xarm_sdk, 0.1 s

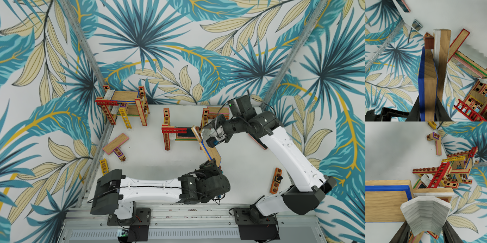R 277 -58 336, 29 66 -70, 53 50 69, 43. L 181 -80 240, 85 -37 -38, 7 79 -61, 16. Camera -114 65 896, 62 -2 -78, -1 -100 2
right.set_servo_cartesian([276.7, -58.0, 335.9, 135.5, -11.8, 144.7])
right.set_gripper_position(392)
left.set_servo_cartesian([180.6, -80.3, 240.3, -121.4, 44.0, -136.2])
left.set_gripper_position(143)

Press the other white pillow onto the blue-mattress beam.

right.set_servo_cartesian([275.1, -58.3, 330.5, 136.6, -12.4, 144.5])
right.set_gripper_position(0)
left.set_servo_cartesian([179.4, -83.3, 246.5, -119.9, 44.3, -135.8])
left.set_gripper_position(0)
